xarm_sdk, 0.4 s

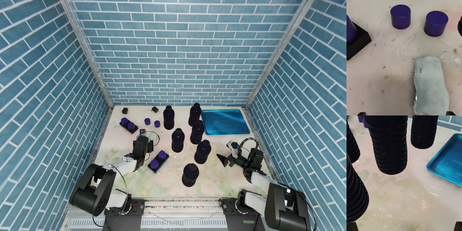R 278 -253 90, 73 59 -35, 63 -77 2, 94. L 347 235 74, 81 3 -58, 2 -100 -1, 73. Camera -115 70 882, 65 -2 -76, -1 -100 2
right.set_servo_cartesian([277.7, -252.6, 89.9, 177.0, -69.3, 42.0])
right.set_gripper_position(845)
left.set_servo_cartesian([347.5, 234.9, 74.0, -178.9, -54.3, 0.4])
left.set_gripper_position(660)

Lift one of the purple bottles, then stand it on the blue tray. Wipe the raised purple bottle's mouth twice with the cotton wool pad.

right.set_servo_cartesian([238.7, -216.5, 92.5, 181.4, -72.5, 52.9])
left.set_servo_cartesian([343.0, 213.5, 87.4, -179.8, -52.8, 0.0])
left.set_gripper_position(648)
